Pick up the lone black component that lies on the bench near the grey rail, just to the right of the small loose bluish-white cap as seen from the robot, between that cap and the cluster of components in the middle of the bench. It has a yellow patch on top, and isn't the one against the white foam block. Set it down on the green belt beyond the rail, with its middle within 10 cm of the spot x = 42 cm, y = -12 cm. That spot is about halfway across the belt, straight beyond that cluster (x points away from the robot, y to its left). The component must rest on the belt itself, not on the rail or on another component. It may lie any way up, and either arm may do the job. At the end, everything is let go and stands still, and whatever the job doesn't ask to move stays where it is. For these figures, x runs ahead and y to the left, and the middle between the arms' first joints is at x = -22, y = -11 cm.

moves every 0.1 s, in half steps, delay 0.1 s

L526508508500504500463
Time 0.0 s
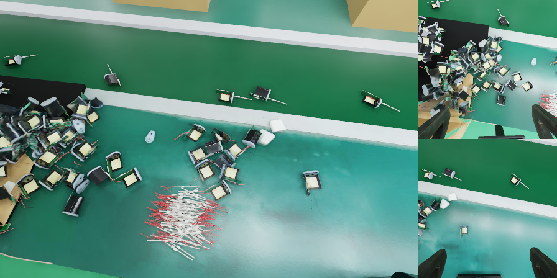C564 R585553293498589546600500504094 L408553287497587548600501504085

L549514517500506500463
L570524525500510500481
L576526527500508500500
L574526529502506500500
L572528531502504500500
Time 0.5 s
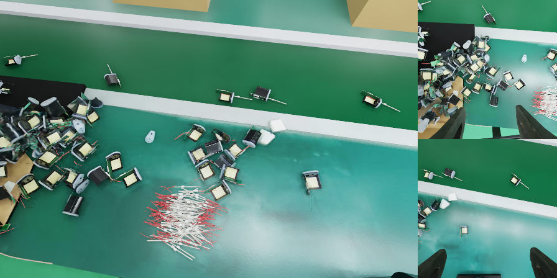C564 R585553293498589546600500504094 L421558290502589546600501493058

L572532535502504498500
L570536537502506498500
L570540537502508500500
L572540537502510500500
L574540537502510500500
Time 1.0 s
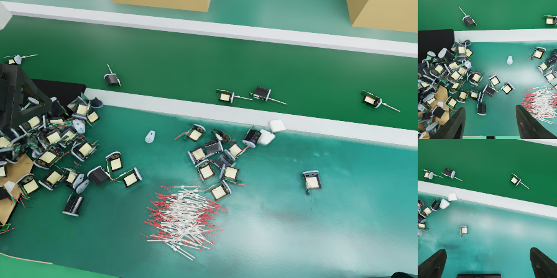C564 R585553293498589546600500504094 L437565294507589545598501483058

L574544535502510498500
L574546535502512498500
L572548533502512498500
L574548535502514500500
L574552533502514500500
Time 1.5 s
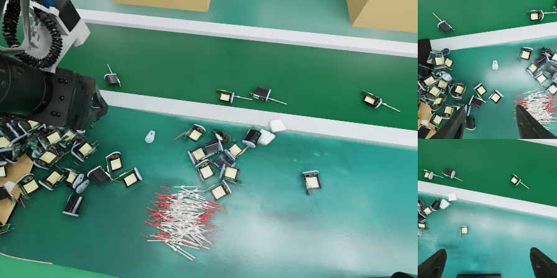C564 R585553293498589546600500504094 L452574299512590542596501471058

L574554533502514498500
L570556531502514498500
L570558531502514498500
L572558531502516498500
L572562529502516498500
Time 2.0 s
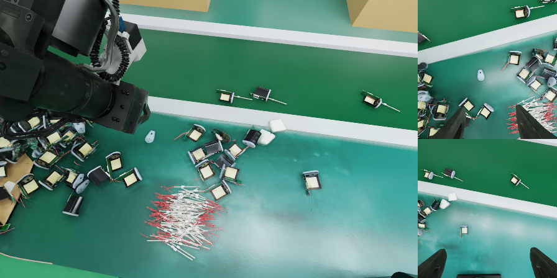C564 R585553293498589546600500504094 L467586305516590540592501460058

L570566529502518498500
L568568527500518498500
L566572527500518498500
L562572526500518498500
L557570522502518496500
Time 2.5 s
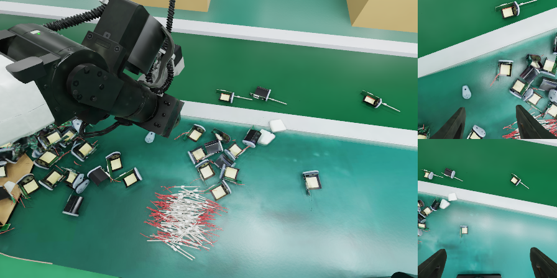C564 R585553293498589546600500504094 L477599309518591537588502453058

L547554515502514496500
L539548511500512496500
L535540510500510496500
L530542508500510496500
L526540504500508498500
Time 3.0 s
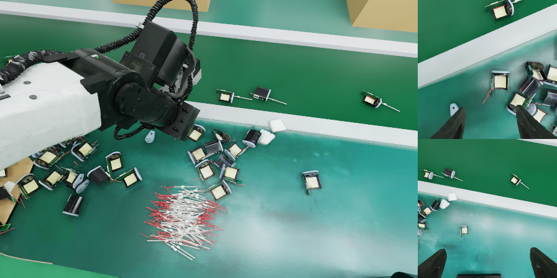C564 R585553293498589546600500504094 L482607313520590538586502449058

L524536502498508498500
L522532500498508498500
L518530499498506498500
L516530499498506498500
L516532497498506498500
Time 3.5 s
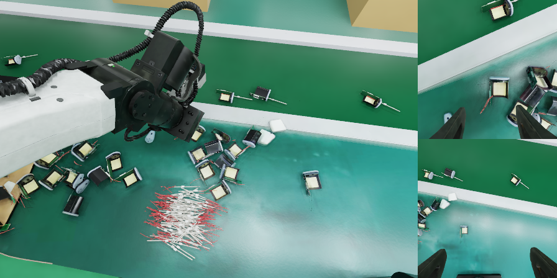C564 R585553293498589546600500504094 L484611314521590538586502449058

L514532495496506500500
L513528493496506500500
L513520493496506500500
L513516493498506498500
L511516493496506498500
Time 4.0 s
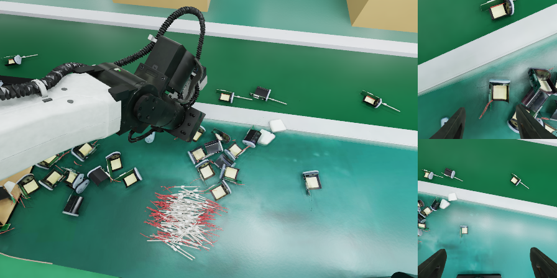C564 R585553293498589546600500504094 L484613314521590538586502448058

L511516493496506498500
L509514493496506500500
L507512492
L504506494
hold
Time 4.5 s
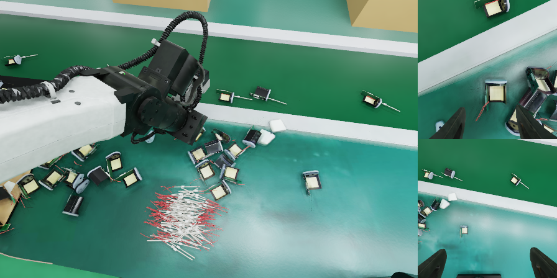C564 R585553293498589546600500504094 L486615313522591536584501446058

hold
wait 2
L504516502
L508532505
L512544505
L512544503
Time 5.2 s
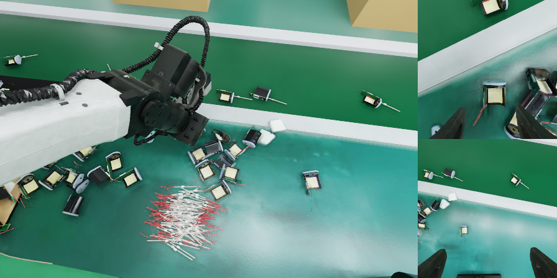C564 R585553293498589546600500504094 L487620313522591535584501445058

L512532505
L509518509504496498500
L507514509504496498500
L505514508504496498500
L504516506
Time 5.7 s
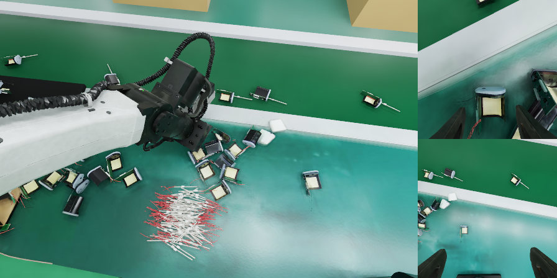C564 R585553293498589546600500504094 L488624314523591535583501444058

L502516506
L502514506
L500514504
L500510502
L498508502
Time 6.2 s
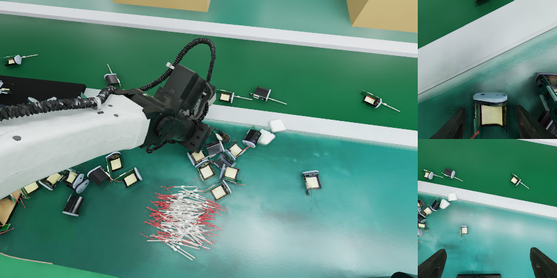C564 R585553293498589546600500504094 L489627314523590536583501444058

L498504502
L498504502
L498504500
L498504500
L498504500
L498504500
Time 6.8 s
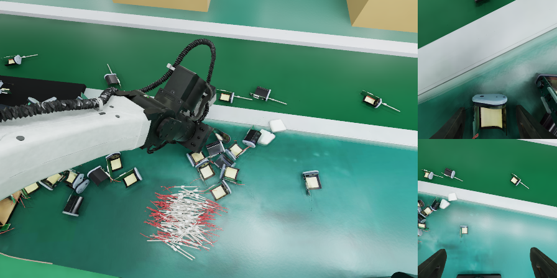C564 R585553293498589546600500504094 L489627314524590536583500445058

L496504500
L496504500
L496504498
L496504498
L496504498
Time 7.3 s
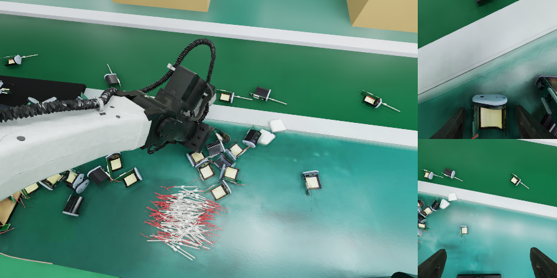C564 R585553293498589546600500504094 L489627315523590537584501446057

L496504498
L496504498
L496502498
L496502498
L496502498
L496502498
L498502498
L498502498
L498502498
hold
L498502498
L498502498
L498502498498500502495
L498502498498500500495
L498502498498500500490
L498502498498500500490
L498502498498500500490
L498502498498500502490
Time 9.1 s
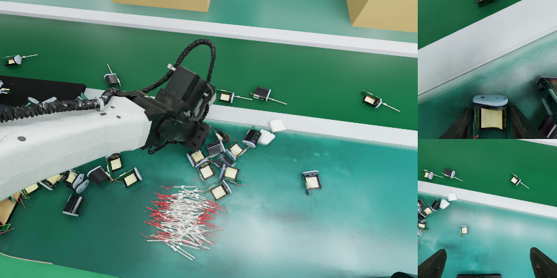C564 R585553293498589546600500504094 L489627315523590537584501446042

L498502496498500502490
L498502496498500502490
L498502498498500502495
L498502498498500500495
L498476502498500500495
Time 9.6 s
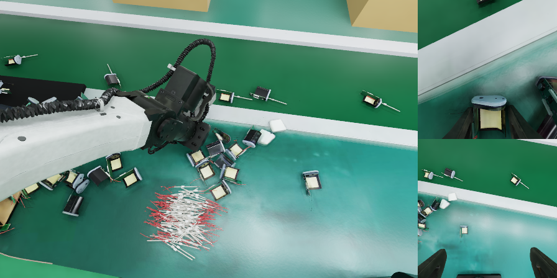C564 R585553293498589546600500504094 L489627315523590537584501446041

L498448506498500500505
L499418540502500498500
L503392576508500495500
L509396609517500489500
L504420613519502487500
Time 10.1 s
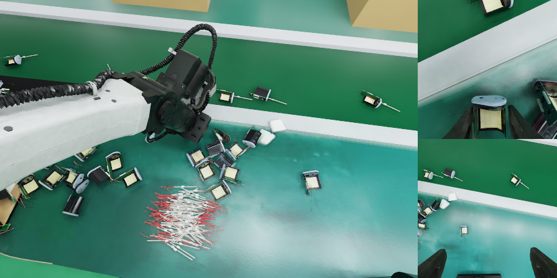C564 R585553293498589546600500504094 L489618322522590538586501448041

L501450600515504489500
L507464567511508493500
L513460573513508489500
L518454585517508487500
L519452608523508484500
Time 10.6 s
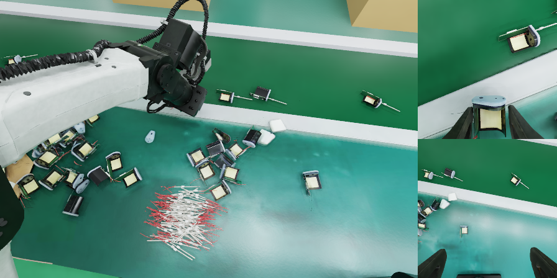C564 R585553293498589546600500504094 L487619338522589540586502450041

L512454587521506485500
L512462583519508485500
L518462593521508485500
L523462610525508484500
L514462585521508485500
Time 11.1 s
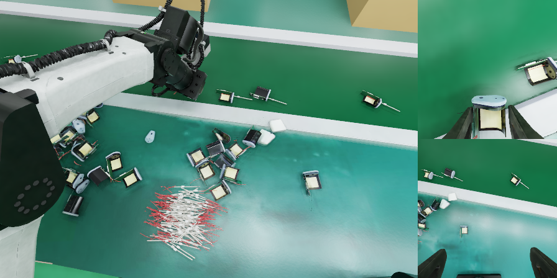C564 R585553293498589546600500504094 L488621351525586545587501450041

L511474577519508487500
L515478579521508487500
L518480587523508488500
L515480577521508487500
L514476565519508489500
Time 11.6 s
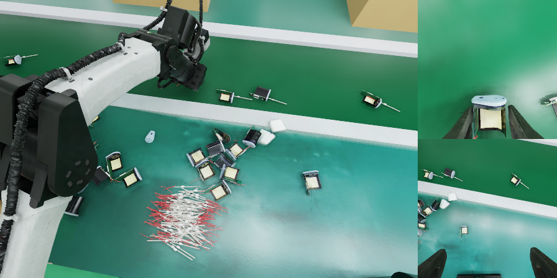C564 R585553293498589546600500504094 L488629363526584548587501450041

L512470553517508489500
L515466547517508489500
L511474539515506491500
L510478535513506493500
L508478529511506493500
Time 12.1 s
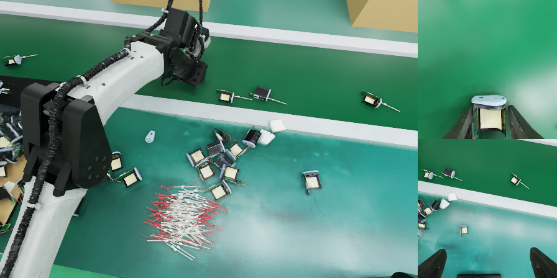C564 R585553293498589546600500504094 L489630368528582550587501450041

L506484524510506495500
L503490520508506495500
L503496520508506495500
L504500522508506495500
L504500522508506495500
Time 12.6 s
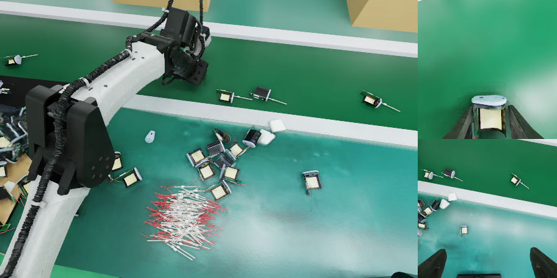C564 R585553293498589546600500504094 L489630369529581551586500450041

L504500522508506495500
L503500518506506496500
L503500518506506496500
L501500516506506496500
L499500514506506496500
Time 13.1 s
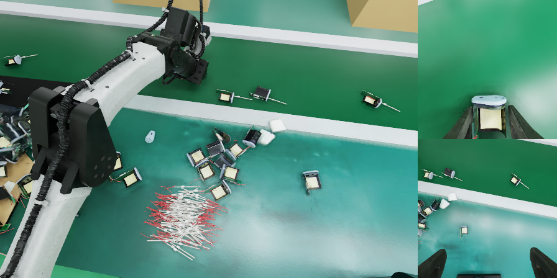C564 R585553293498589546600500504094 L490630370531580551586500449041

L499500512504504498500
L499500512
L499500510
L498500504
hold
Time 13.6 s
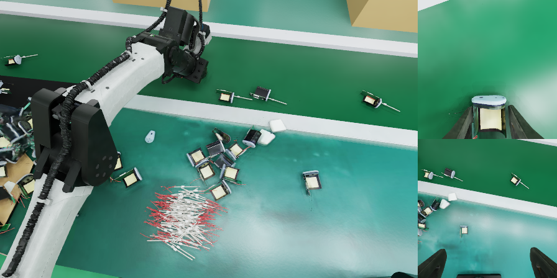C564 R585553293498589546600500504094 L490630371532579552585500448041

hold
L498500502502500500526
L498500502502500500526
L498496502502500500515
L498496502
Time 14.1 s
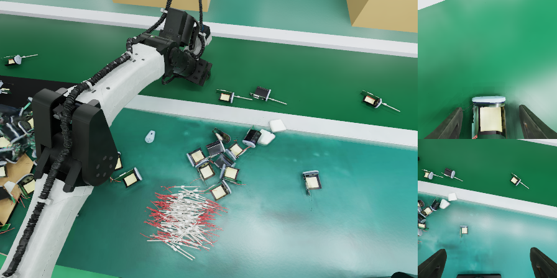C564 R585553293498589546600500504094 L490631371532579552585500447065

L498496500
L498496500
L494472494
L493448487
L484416465
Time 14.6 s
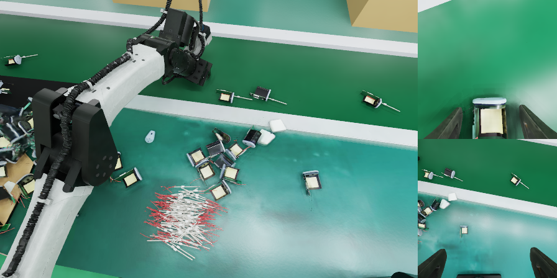C564 R585553293498589546600500504094 L490631371533578553585501447065

L475384448
L474366442
L481352457510498495500
L495362482517498493500
L504380502519500491500
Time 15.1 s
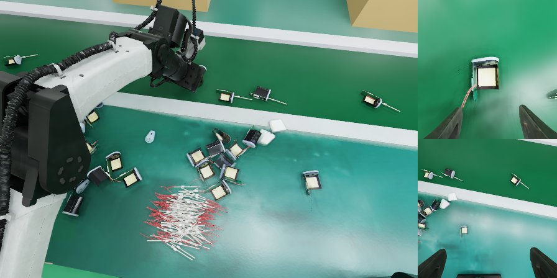C564 R585553293498589546600500504094 L484624359529584546585499447065

L511402515519500491500
L509416513517500493500
L509416513517500493500
L509416513517498493500
L509418513515500493500
L509428511515500493500
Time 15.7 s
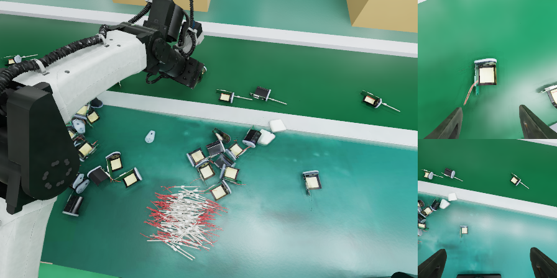C564 R585553293498589546600500504094 L484617360531581550585500447065

L507450509510500495500
L508476507506500496500
L506498504
L506506504
L504506504
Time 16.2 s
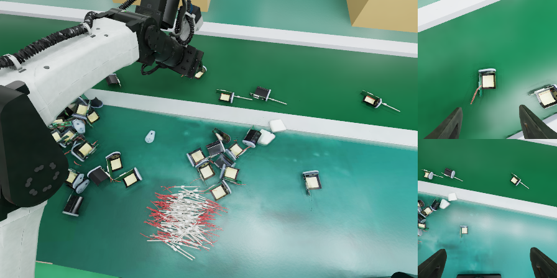C564 R585553293498589546600500504094 L484611361532579552585501447065

L504504504
L502506502
L502506502
L502506502
L502508500
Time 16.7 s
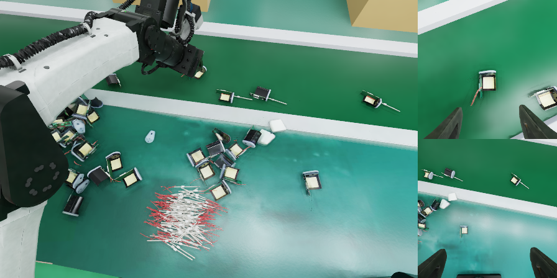C564 R585553293498589546600500504094 L485611361532578553585501447065

L500508500
L500508500
L500508500
L502508500
L502508500
L500508500
L500508500
L500508500
L502508500
L500506500
L500508500
L500506498
L500506498
hold
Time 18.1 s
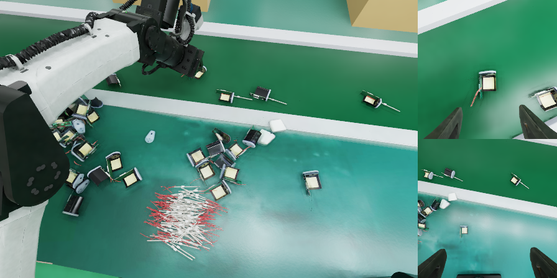C564 R585553293498589546600500504094 L485611361532578553585501447065

hold
hold
hold
hold
hold
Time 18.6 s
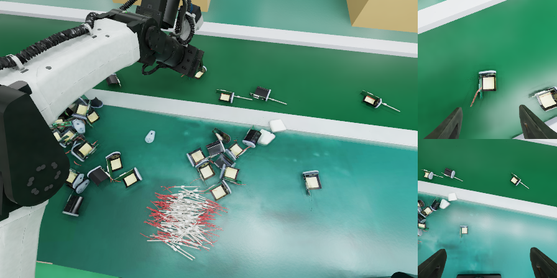C564 R585553293498589546600500504094 L485611361532578553585501447065

done
